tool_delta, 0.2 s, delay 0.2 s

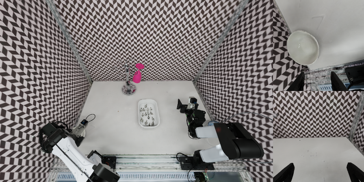R 369 647 426, 2 6 100, 100 -1 -2, 91. L -368 657 159, -17 95 27, 88 28 -39, 46. Camera 797, -1 78 63, 100 1 0

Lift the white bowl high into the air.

L497499551497499500499
